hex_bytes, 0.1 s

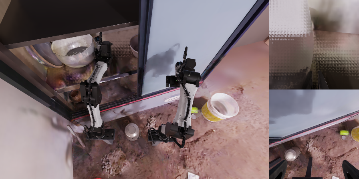R 256 633 437, 3 87 49, 100 -1 -4, 94. L -296 623 748, -63 22 74, 77 9 63, 9. Camera 1393, 0 85 52, 100 0 0

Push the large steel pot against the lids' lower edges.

8008008008008008000007F97F9801800800800E73
